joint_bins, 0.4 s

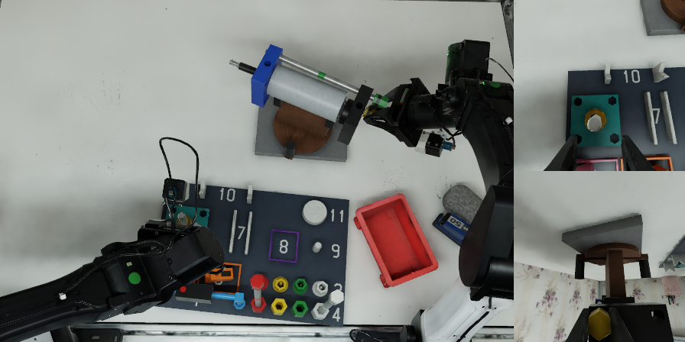R joints -6 107 78 -46 -42 114, 404 -235 123, 28 65 -71, -91 41 1, 17. L joints -63 74 40 -33 -31 -50, 200 100 95, 64 -8 -77, -12 -99 1, 39. Camera -23 -23 990, 34 0 -94, 1 -100 1

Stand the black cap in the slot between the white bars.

128 128 128 128 128 128 0 121 151 152 141 113 177 110
